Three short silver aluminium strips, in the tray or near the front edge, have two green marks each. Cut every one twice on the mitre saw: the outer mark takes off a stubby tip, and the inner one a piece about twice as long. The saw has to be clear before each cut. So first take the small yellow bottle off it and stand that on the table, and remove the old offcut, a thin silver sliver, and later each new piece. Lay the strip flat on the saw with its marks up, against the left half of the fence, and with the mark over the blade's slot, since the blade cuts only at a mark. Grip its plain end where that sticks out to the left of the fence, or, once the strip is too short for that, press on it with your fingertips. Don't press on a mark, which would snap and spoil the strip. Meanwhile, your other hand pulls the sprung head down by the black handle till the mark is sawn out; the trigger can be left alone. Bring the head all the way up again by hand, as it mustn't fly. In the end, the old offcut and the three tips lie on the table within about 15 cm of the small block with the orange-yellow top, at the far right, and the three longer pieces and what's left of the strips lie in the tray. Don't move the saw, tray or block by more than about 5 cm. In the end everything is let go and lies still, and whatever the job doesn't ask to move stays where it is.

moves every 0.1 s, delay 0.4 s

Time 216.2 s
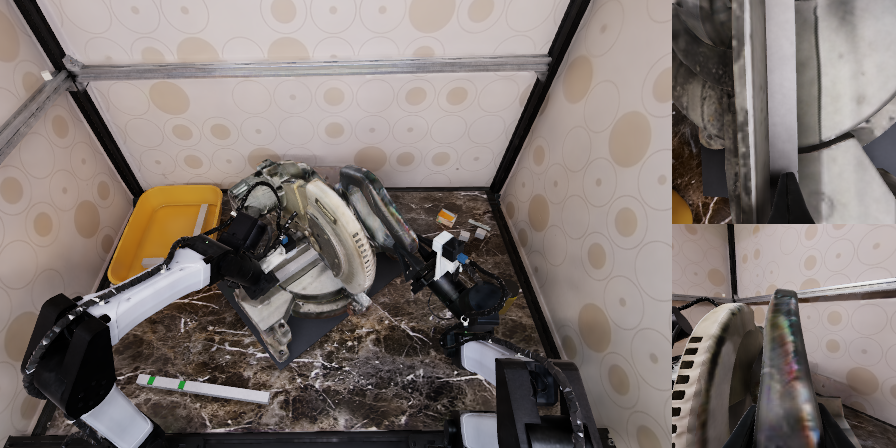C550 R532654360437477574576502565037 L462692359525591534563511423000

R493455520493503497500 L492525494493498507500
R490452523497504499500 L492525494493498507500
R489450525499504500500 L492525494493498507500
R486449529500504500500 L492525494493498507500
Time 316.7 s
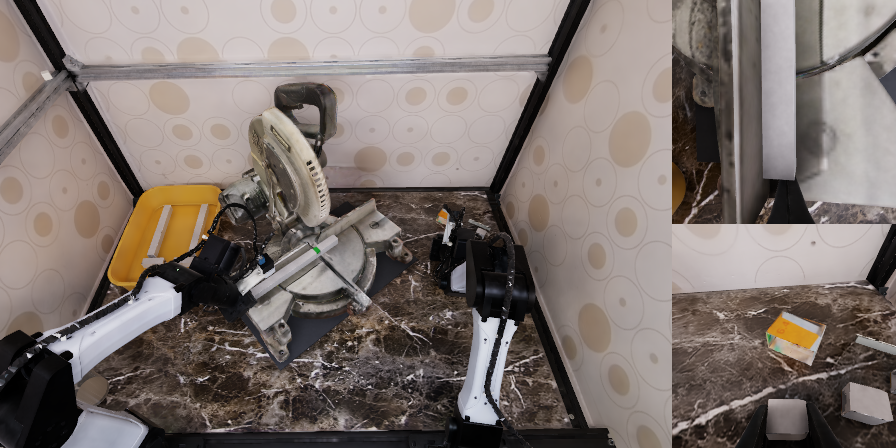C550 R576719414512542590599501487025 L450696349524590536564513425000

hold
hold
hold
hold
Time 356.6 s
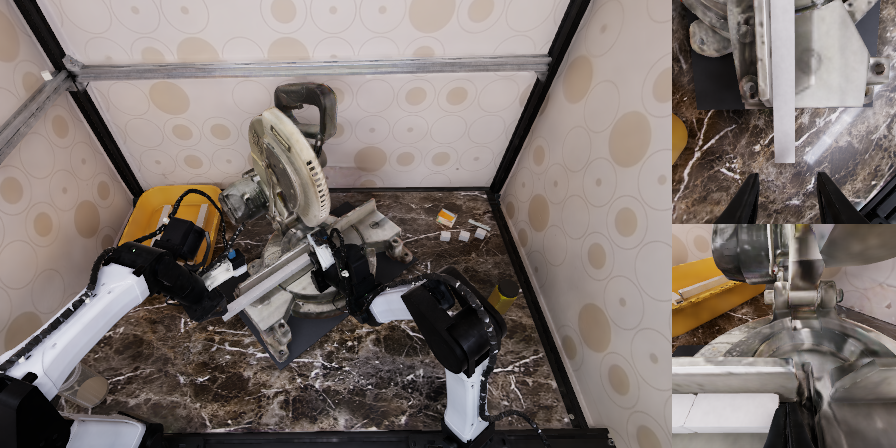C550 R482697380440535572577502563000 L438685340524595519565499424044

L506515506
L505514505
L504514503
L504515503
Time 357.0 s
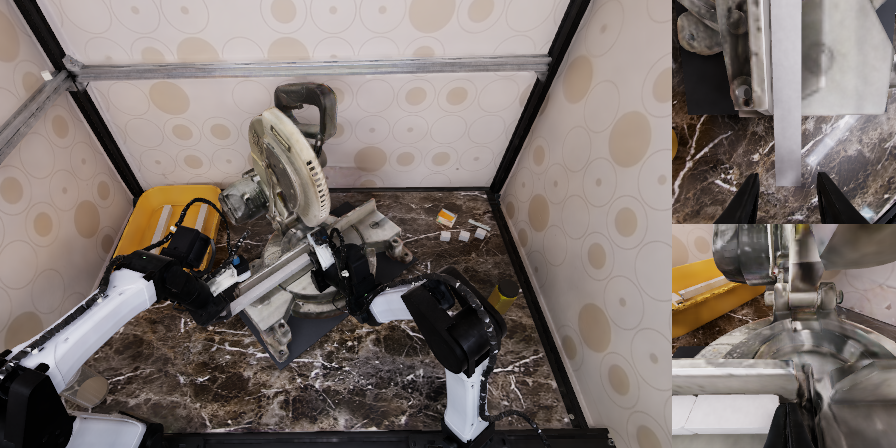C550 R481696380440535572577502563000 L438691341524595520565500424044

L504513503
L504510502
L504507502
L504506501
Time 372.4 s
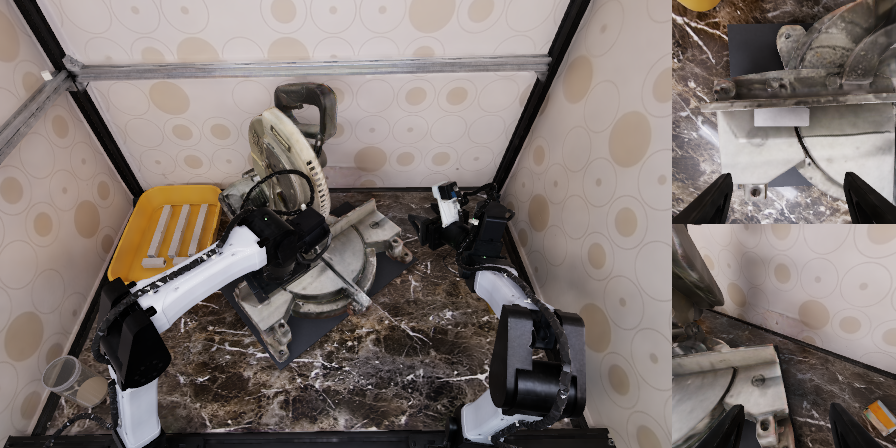C550 R548668392452527583587503550061 L467680355480594529577496564082

L494499500501499505500
L494499500501500505500
L496499500501500505500
L497499500501500504500
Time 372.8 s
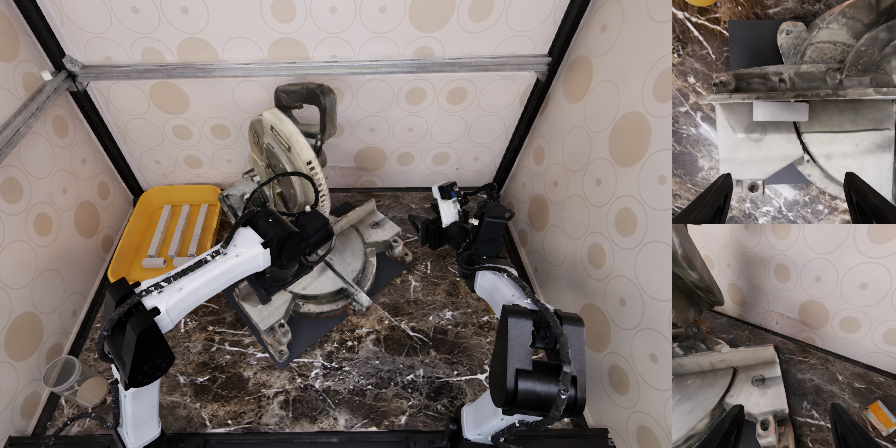C550 R548668392452527583587503550061 L468680354480594529576497565082

hold
hold
hold
hold
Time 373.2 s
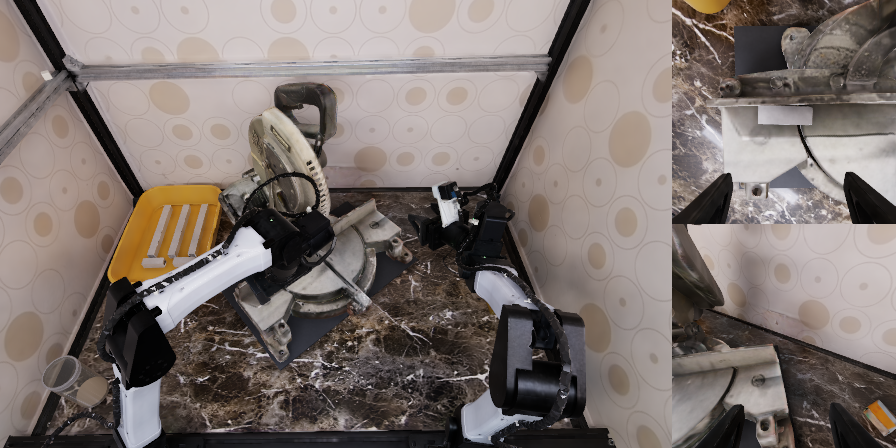C550 R548668392452527583587503550061 L467680355476593529576499565082

hold
hold
L495512508500501499500
L490522515500502499500
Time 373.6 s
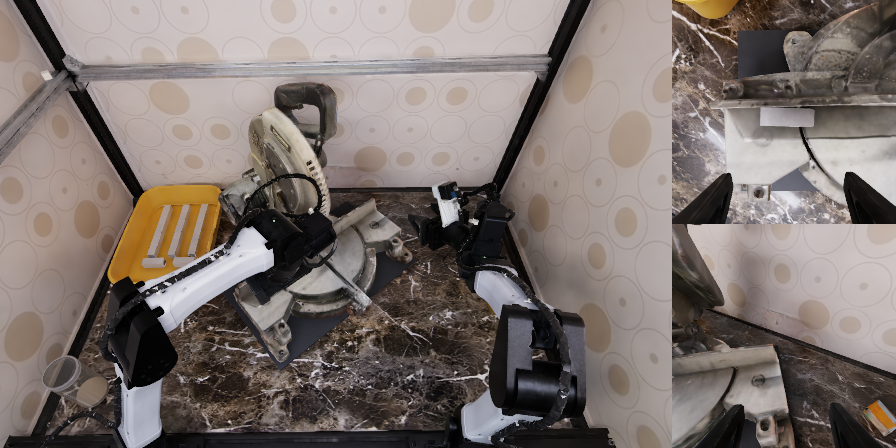C550 R548668392452527583587503550061 L467679354474592530576500565082

L488528517500503499500
L489525518501503498500
L495519516502504497500
L499515513502504496500
L500512511502504496500
L500507509502503497500
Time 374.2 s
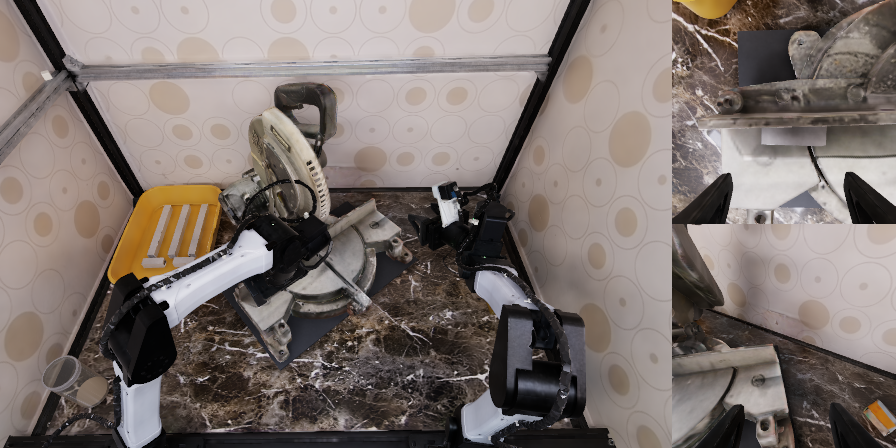C550 R548668392452527583587503550061 L463687357472592528576503565082

L500507506502502497500
L501507505501502497500
L499509503
L499508503
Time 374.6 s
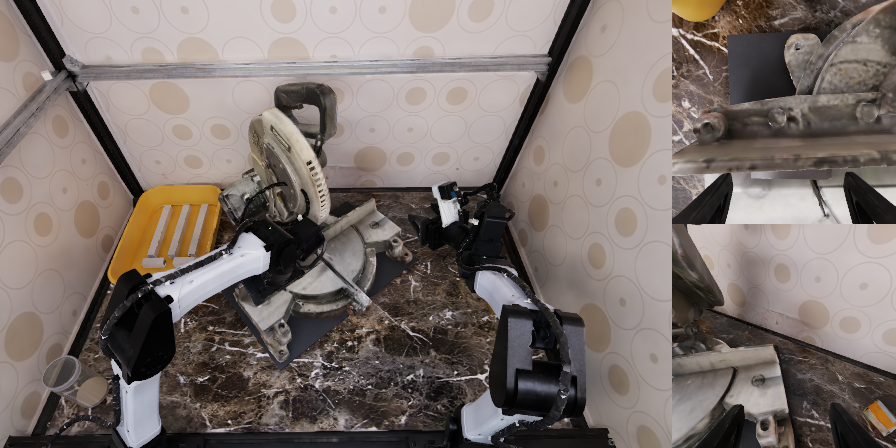C550 R548668392452527583587503550061 L461692360473592529577502563082

L498509503
L499507502
L500504502
L500503501
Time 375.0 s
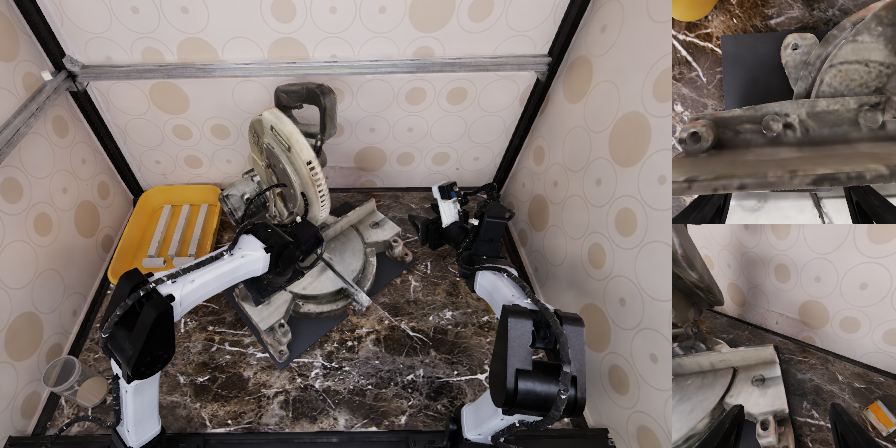C550 R548668392452527583587503550061 L461695361474592530578502563082

L500502501
L500502500
L499502500
L499501499
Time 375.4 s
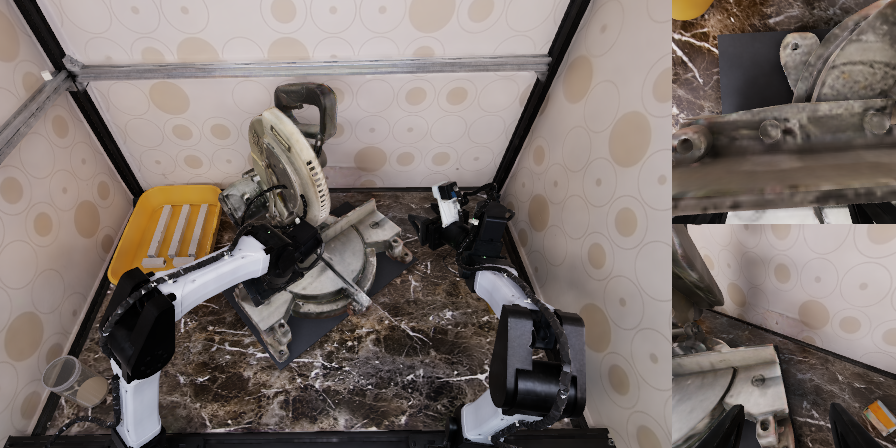C550 R548668392452527583587503550061 L461696362475592530578501562082

L500499499
L502497499500500498460
L502496499500500498460
L501496499500500499460
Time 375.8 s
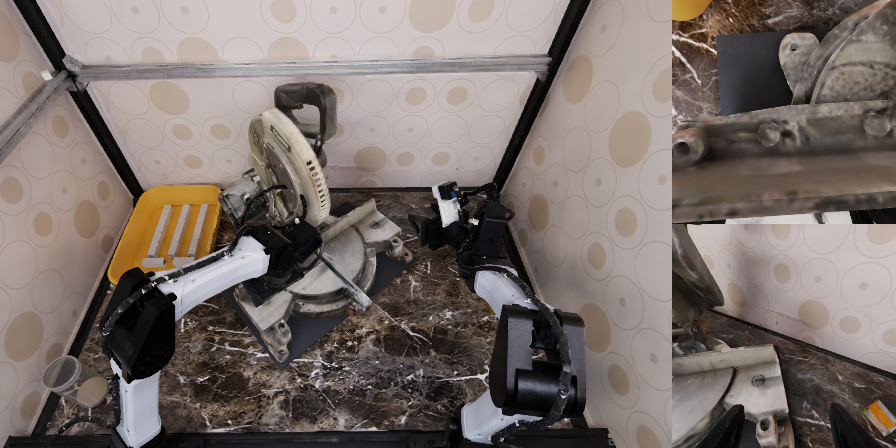C550 R548668392452527583587503550061 L461697362475592530578501562082

L501496499500500499460
L501496499501500499460
L501496499501500499460
L501496499
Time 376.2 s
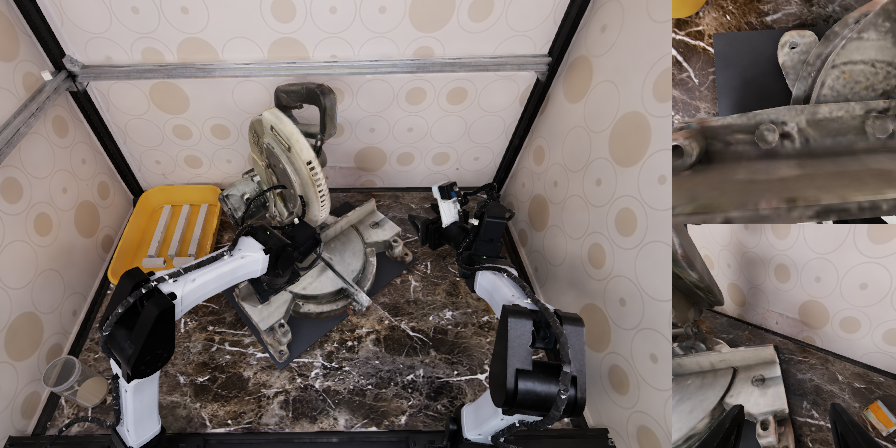C550 R548668392452527583587503550061 L461697362476592530579501562058

L500497499
L500498500
hold
hold
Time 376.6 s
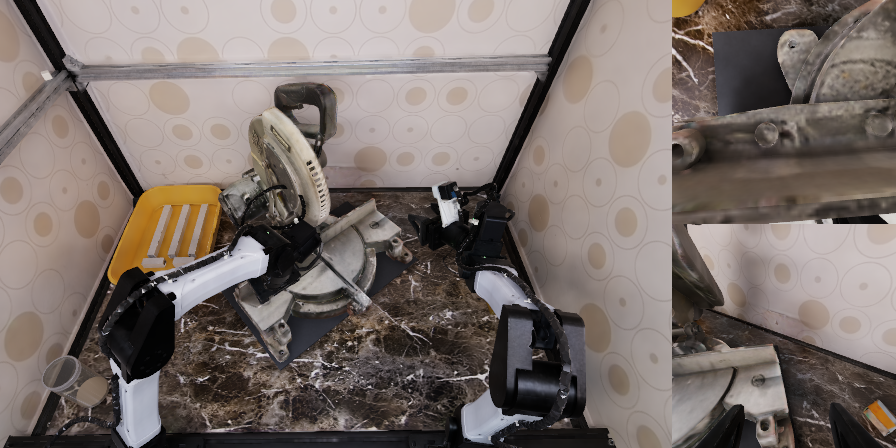C550 R548668392452527583587503550061 L461697362476592530579500562058

hold
L499485494
L499469488
L488452482
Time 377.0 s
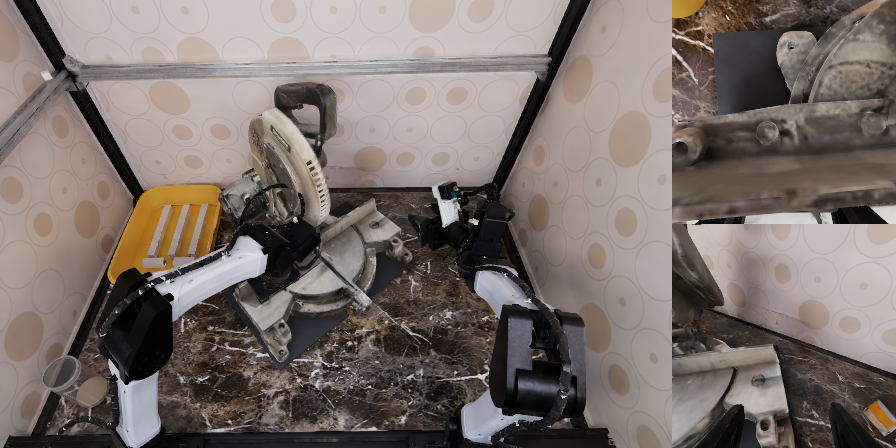C550 R548668392452527583587503550061 L461696362477592530579499562058

L481440478501501500490
L468452485501504500490
L459470495500507501490
L455488504498510503490
L455501510497512504490
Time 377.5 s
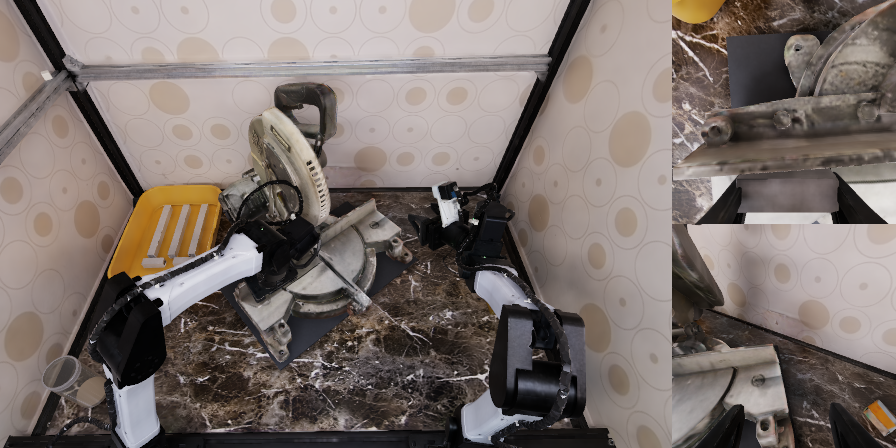C550 R548668392452527583587503550061 L460688359477592531579499562058

L461504513498514503490
L465502516499516501490
L467501520501517500490
L467501523502517499490
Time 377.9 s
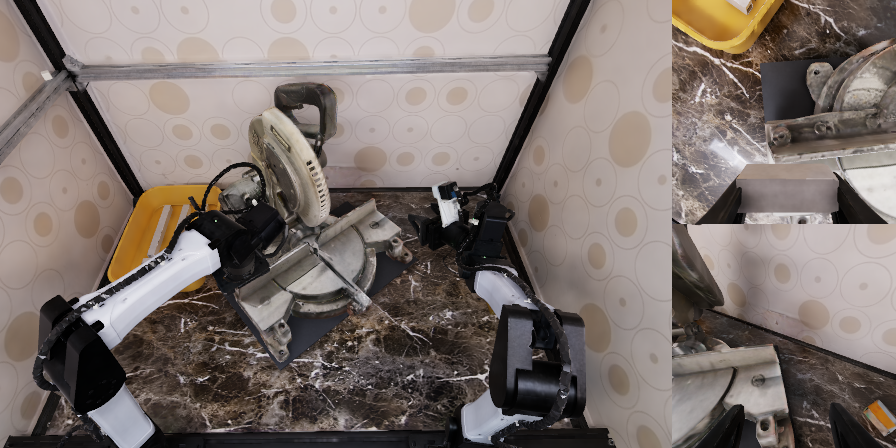C550 R548668392452527583587503550061 L446677356478592533581498559058

L468503524502517500490
L470506526502517500490
L471507528502518499490
L471509529503518499490
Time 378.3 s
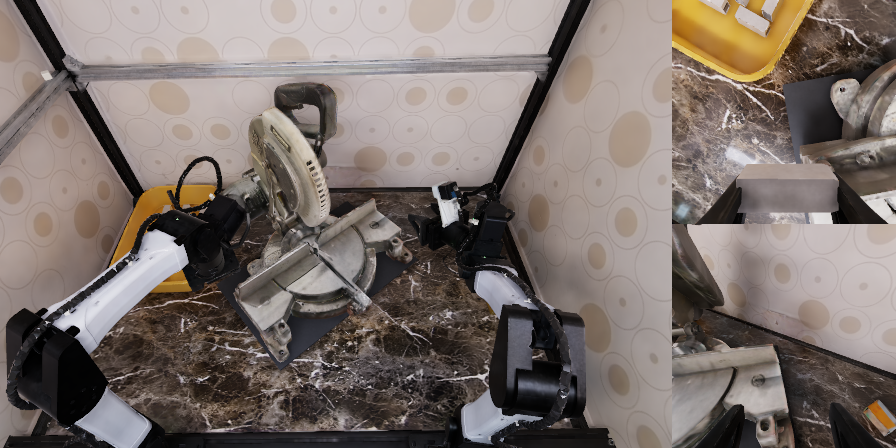C550 R548668392452527583587503550061 L431678359480593532586501551058

L471509531503518499490
L472512532503518499490
L473514533503518499490
L472518534502518500490
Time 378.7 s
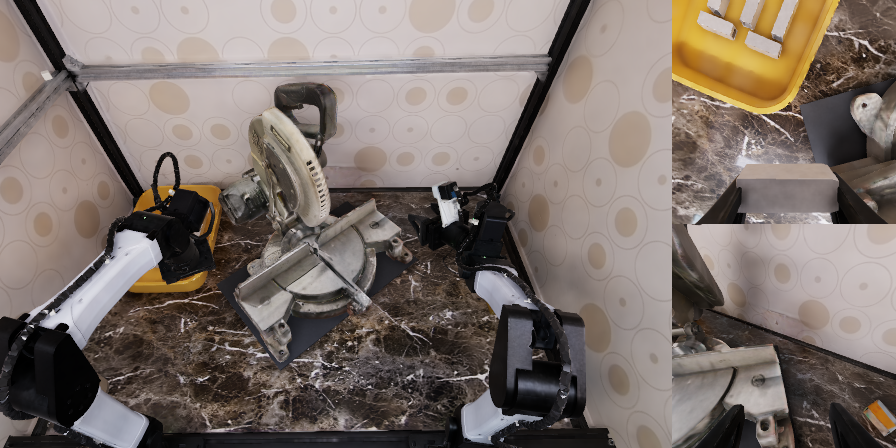C550 R548668392452527583587503550061 L418680363484593533591502541058

L472520534502518500490
L471518535502517500490
L471517536503517499490
L470515539505517499490
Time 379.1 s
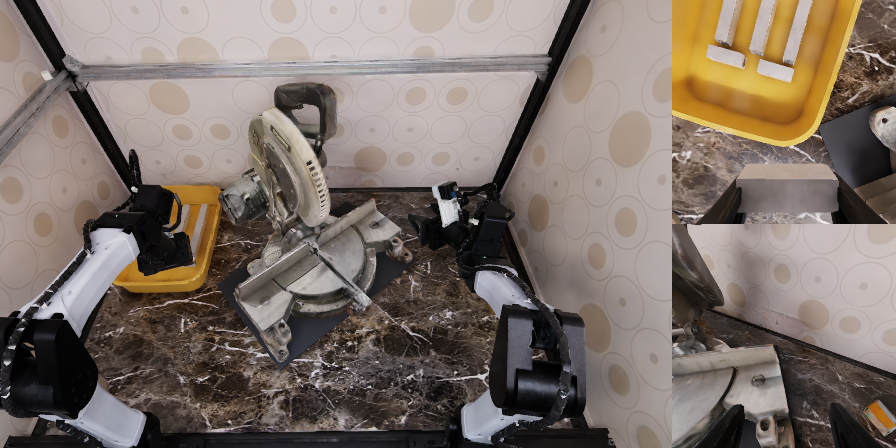C550 R548668392452527583587503550061 L406682369489593535595500530058

L470513540506517499490
L477521536506514500490
L484530532506512500490
L490536527506510499490
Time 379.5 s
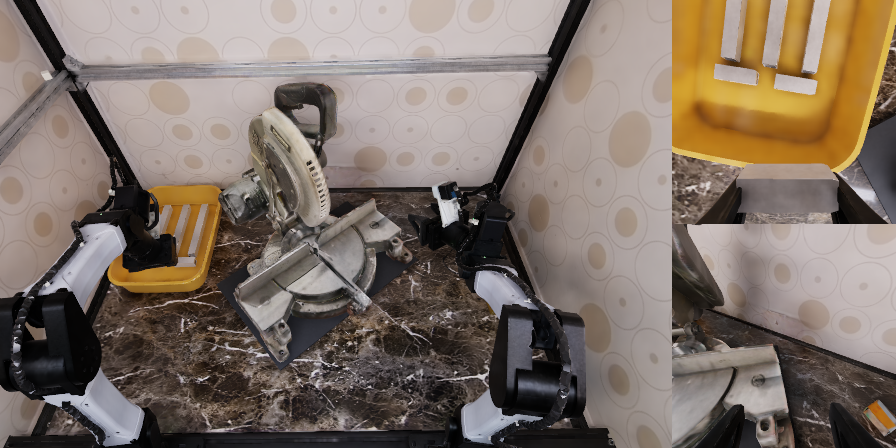C550 R548668392452527583587503550061 L395690374493594533598501519058

L495540521505508499490
L497540517504505499490
L499534516504504499490
L500528516505503499490
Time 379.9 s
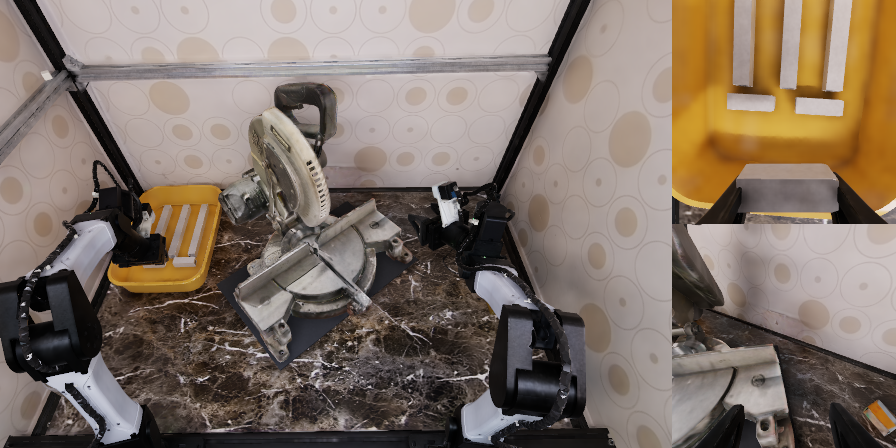C550 R548668392452527583587503550061 L387696380496594535600501509058

L500523516505502498490
L500518514504502498490
L500517513503502498490
L500517511503502498490
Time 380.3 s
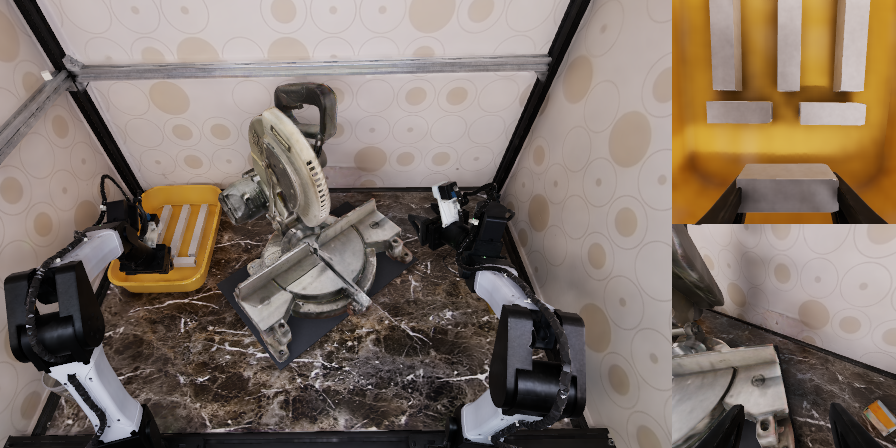C550 R548668392452527583587503550061 L386707381497594535600501505058

L500518509502502498490
L501519508
L500520508
L500519508
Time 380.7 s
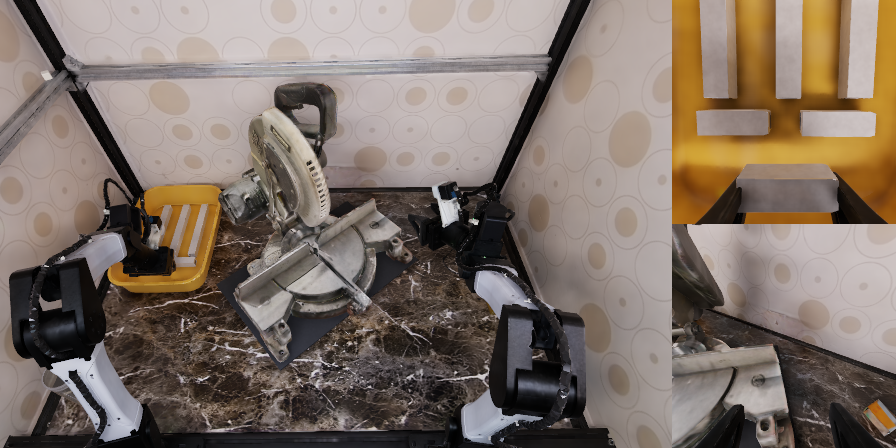C550 R548668392452527583587503550061 L386710383498593537600501504058

L500516508
L500513509
L500510509
L500510508
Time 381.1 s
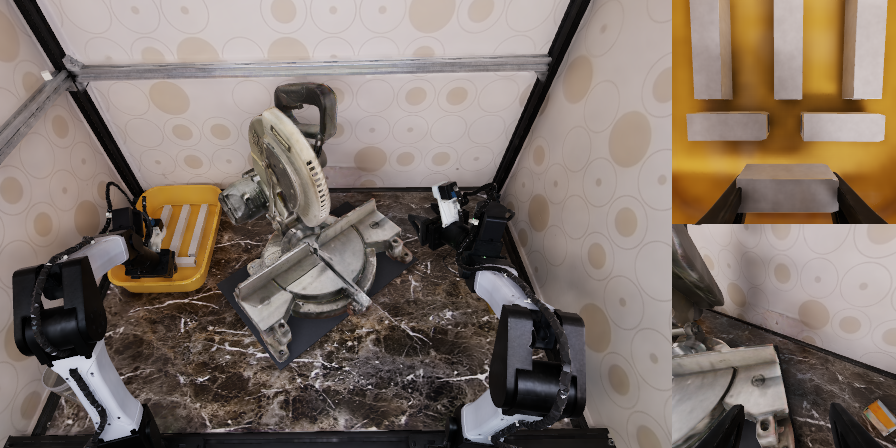C550 R548668392452527583587503550061 L386713383498593537600501504058

L501510507
L501510507
L500508506
L500504505
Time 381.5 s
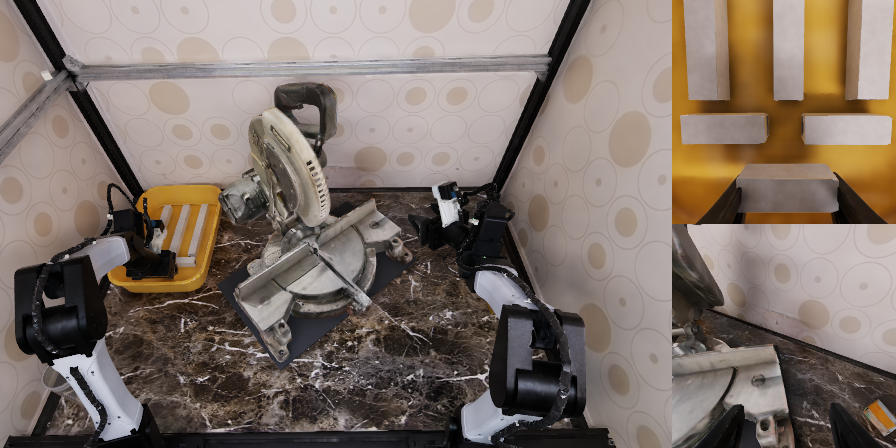C550 R548668392452527583587503550061 L386714383498593537600501504058

L500500504
L500498503
L500498502
hold
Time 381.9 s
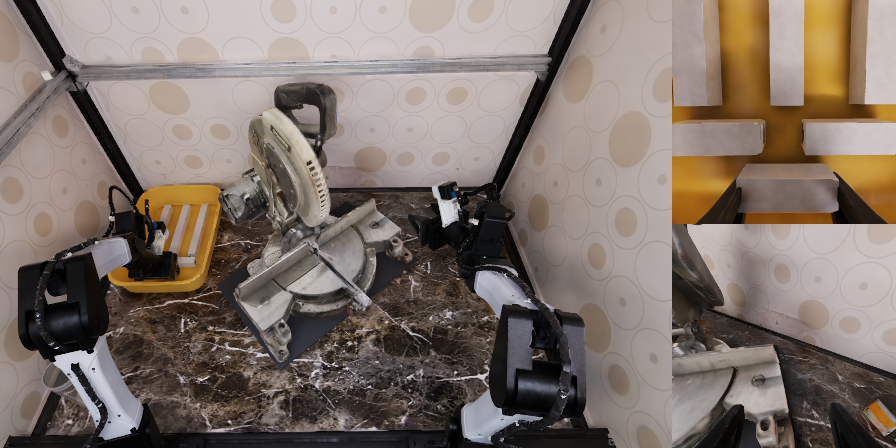C550 R548668392452527583587503550061 L386717384500593537600499503058

hold
hold
L500499501500499501515
L500499500500499501515
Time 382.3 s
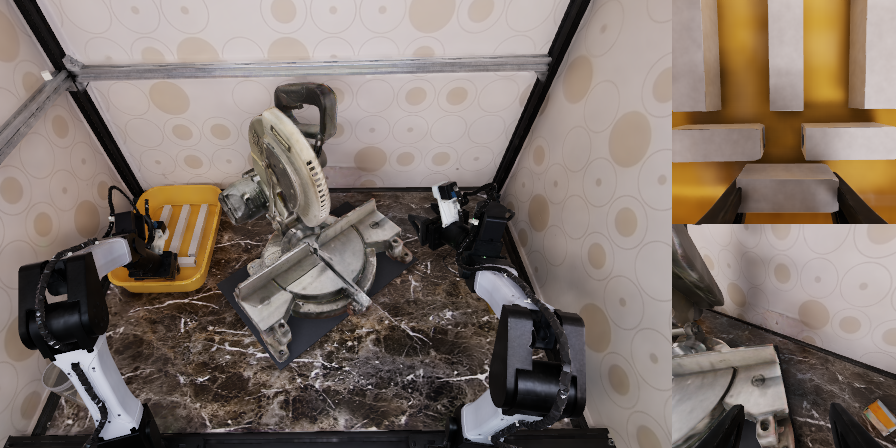C550 R548668392452527583587503550061 L386717385500593538600499502058

L500499500500499501514
hold
hold
hold
L499483500
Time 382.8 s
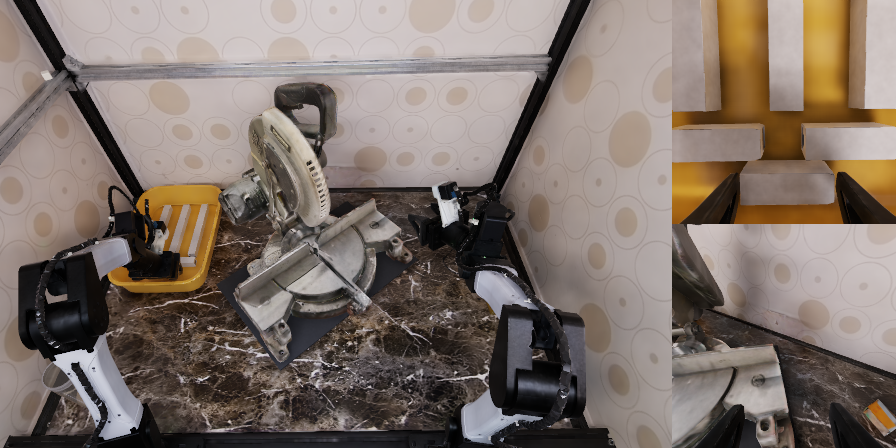C550 R548668392452527583587503550061 L386717385500593538600499502071

L499467500
L500446499
L500431497
L503424487502499500500
L507428476
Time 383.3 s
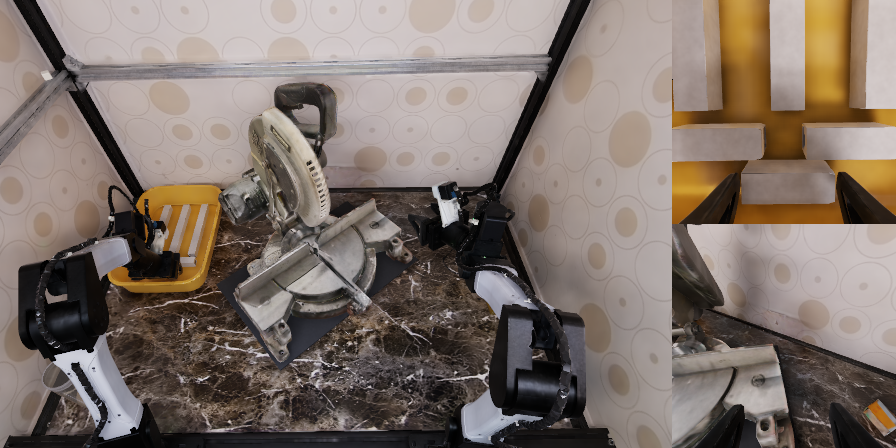C550 R548668392452527583587503550061 L386716385500593537600499503072

L513442457500497499500
L516453446500495498500
L519460439502494499500
L521464437502493499500
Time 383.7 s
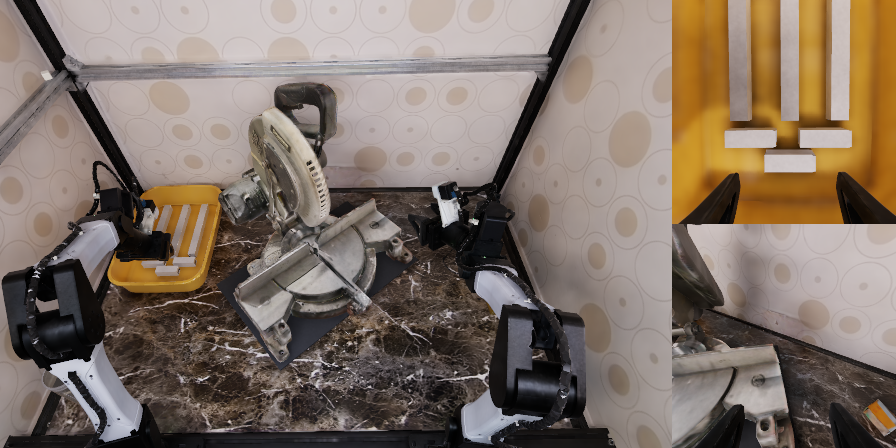C550 R548668392452527583587503550061 L385697387498591542600500503072

L521466439502493499525
L519467441502493499525
L512482458500494499513
L506496473498496499500
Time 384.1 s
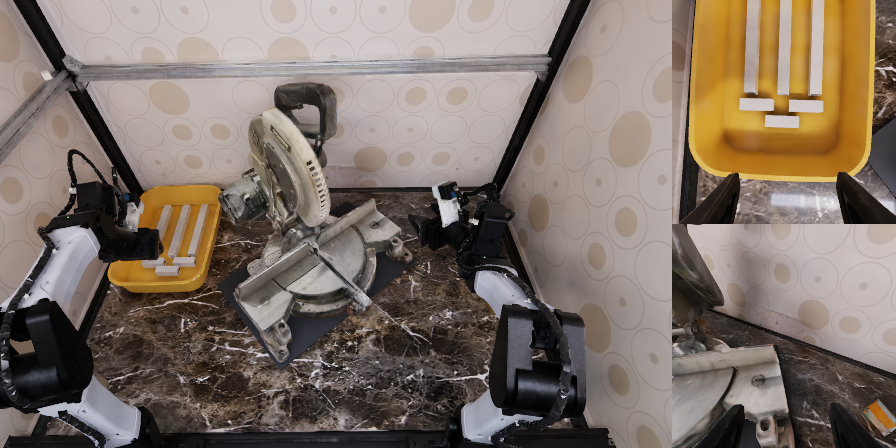C550 R548668392452527583587503550061 L389679374496588547600500508072

L502509486495498499500
L502513490494499499500
L502511492495499499500
L502510493496499499500
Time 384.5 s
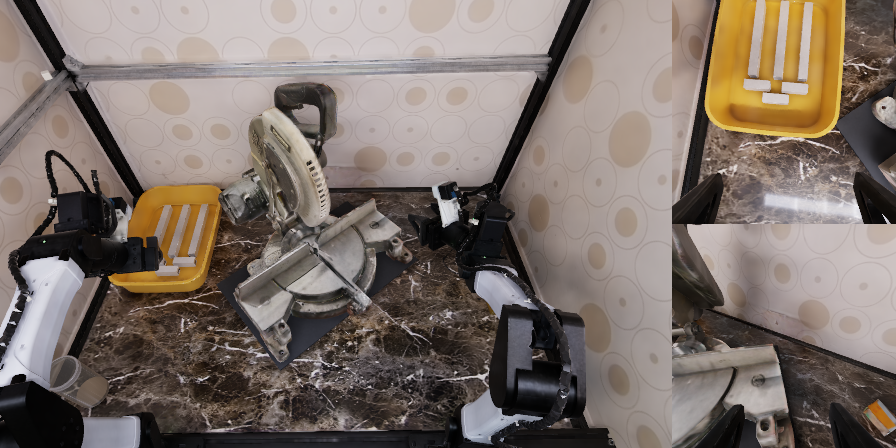C550 R548668392452527583587503550061 L394666360493584553599500513096

L501508495497500499500
L501505496
hold
hold
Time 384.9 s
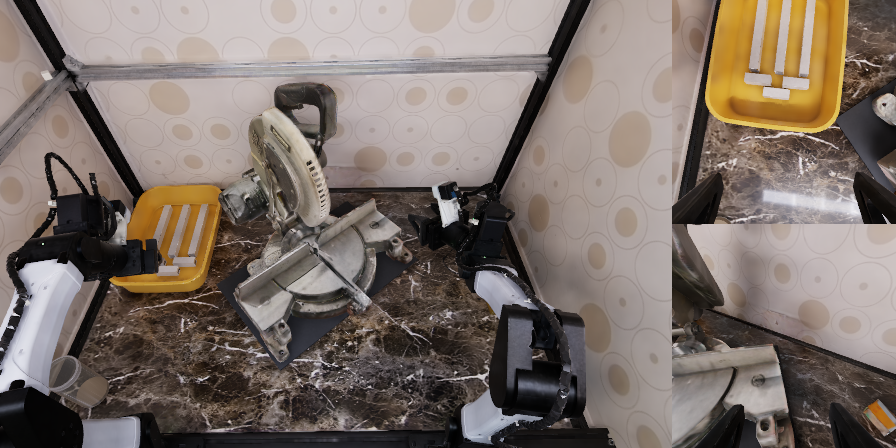C550 R548668392452527583587503550061 L394667358493586551599499515096

hold
hold
hold
hold
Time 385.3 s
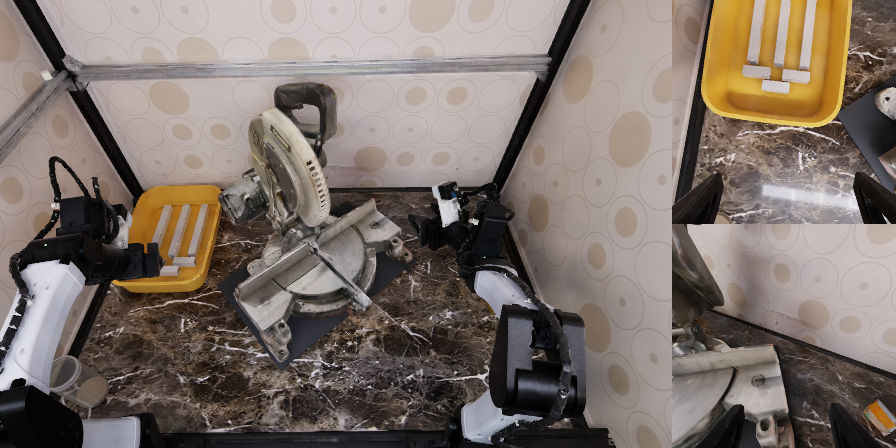C550 R548668392452527583587503550061 L395669357493587549599499515096

hold
hold
hold
hold
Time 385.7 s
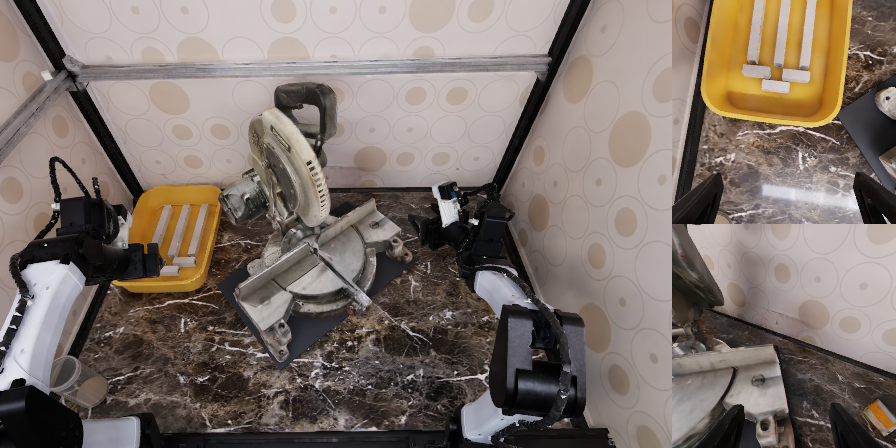C550 R548668392452527583587503550061 L395669357494587549599499515096

hold
hold
hold
hold
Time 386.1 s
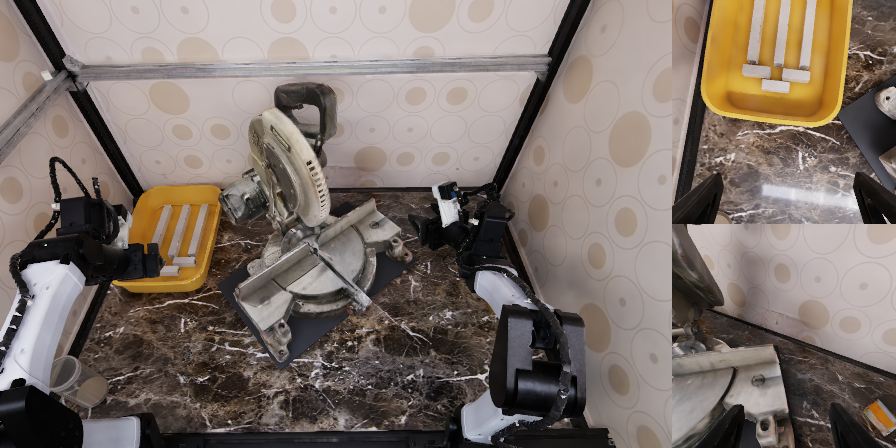C550 R548668392452527583587503550061 L395669357494587549599499515096

hold
hold
hold
hold
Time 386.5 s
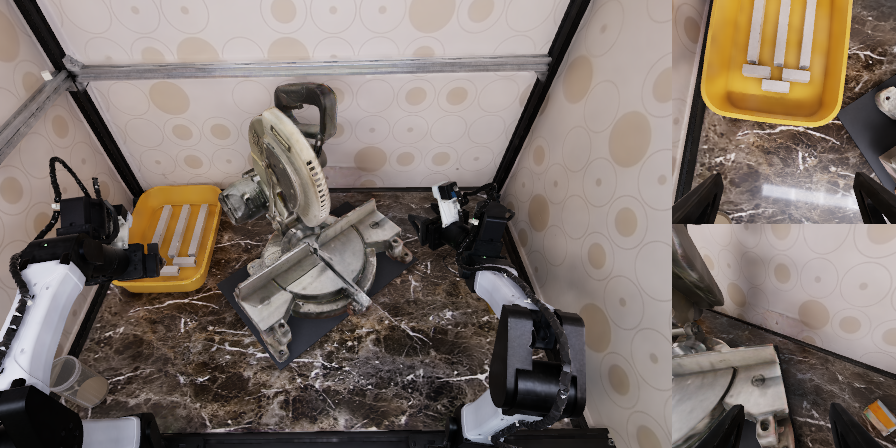C550 R548668392452527583587503550061 L395669357494587549599499515096

done
